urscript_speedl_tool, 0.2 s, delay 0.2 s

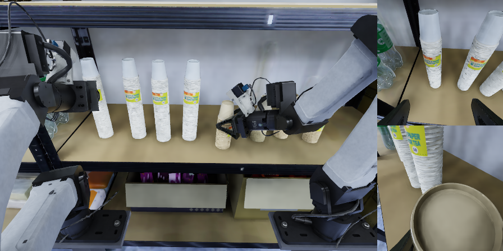R 116 335 553, -77 36 53, 56 -1 83, 61. L -270 209 467, -7 39 92, 100 0 7, 78. Camera 430, 0 53 84, 100 -1 0

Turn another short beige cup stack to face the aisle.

speedl(in_tool([-0.002, 0.000, -0.002, 0.01, 0.01, 0.01]), a=5) # right
rq_move(118) # right
speedl(in_tool([0.000, 0.000, 0.000, 0.00, 0.00, 0.00]), a=5) # left
rq_move(38) # left
